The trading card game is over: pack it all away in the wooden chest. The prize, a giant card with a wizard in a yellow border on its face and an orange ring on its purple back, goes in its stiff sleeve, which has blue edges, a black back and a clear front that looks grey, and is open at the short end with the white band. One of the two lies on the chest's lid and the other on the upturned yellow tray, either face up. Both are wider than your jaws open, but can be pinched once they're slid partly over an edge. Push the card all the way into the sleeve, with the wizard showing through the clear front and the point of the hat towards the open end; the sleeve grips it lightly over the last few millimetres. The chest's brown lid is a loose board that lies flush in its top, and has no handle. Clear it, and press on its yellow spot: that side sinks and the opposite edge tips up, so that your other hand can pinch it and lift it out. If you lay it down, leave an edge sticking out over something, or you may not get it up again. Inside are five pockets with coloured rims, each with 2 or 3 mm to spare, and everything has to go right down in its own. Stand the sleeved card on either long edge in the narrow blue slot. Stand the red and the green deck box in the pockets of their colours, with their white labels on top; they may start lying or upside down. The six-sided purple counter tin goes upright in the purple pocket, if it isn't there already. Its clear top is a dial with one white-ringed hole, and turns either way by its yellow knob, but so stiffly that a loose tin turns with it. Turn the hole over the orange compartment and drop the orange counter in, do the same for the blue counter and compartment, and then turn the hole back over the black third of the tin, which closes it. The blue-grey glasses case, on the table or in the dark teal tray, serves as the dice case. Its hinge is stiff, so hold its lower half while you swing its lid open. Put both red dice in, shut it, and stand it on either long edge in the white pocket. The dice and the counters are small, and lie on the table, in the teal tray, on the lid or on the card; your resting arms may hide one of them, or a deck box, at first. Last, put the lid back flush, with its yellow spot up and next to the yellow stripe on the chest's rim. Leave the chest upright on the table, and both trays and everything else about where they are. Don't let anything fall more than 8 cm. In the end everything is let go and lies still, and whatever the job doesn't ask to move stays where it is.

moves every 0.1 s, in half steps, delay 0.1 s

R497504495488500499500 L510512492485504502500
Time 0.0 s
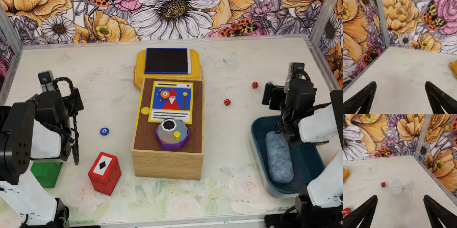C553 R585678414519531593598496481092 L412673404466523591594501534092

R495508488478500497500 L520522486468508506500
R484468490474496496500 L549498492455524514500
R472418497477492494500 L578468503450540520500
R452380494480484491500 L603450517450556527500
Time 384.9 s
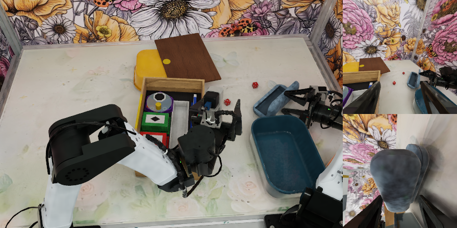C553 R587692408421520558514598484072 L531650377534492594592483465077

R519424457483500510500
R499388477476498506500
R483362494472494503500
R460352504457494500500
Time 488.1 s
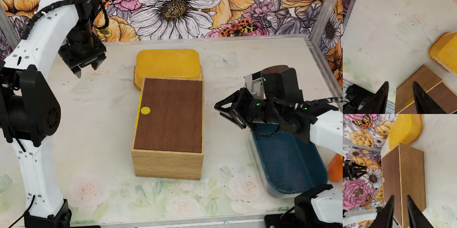C553 R528662377433556549560580491025 L440652402488598516578500562046

R493470511509498504500
R495474511509500504500
R496482507507500504500
R499492506
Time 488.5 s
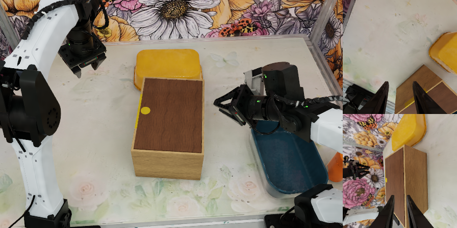C553 R527659378432553550559581494025 L440652402488598516578500562046

R499498504
hold
hold
R500506500
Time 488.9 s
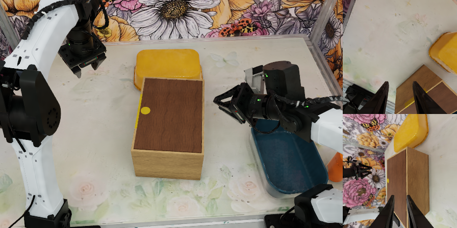C553 R527658379431551552558581496025 L440652402488598516578500562046

R500506498
R500506498
R500506498
R500506498
R500506498
R500506498
R500506498
R500506498
R500506498
R500506498
R500506498
R500506498
R502506499
R502506500
R502506499
R500504498
hold
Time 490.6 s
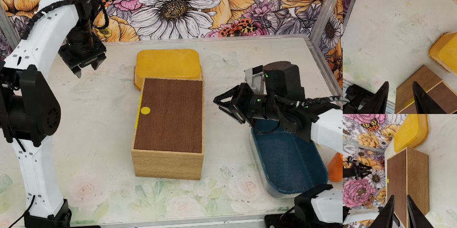C553 R527658379431552551558581496025 L440652402488598516578500562046

hold
hold
hold
hold
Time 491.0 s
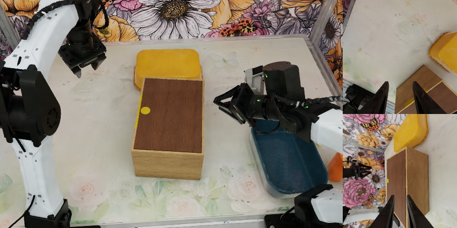C553 R527658379431552551558581496025 L440652402488598516578500562046

done
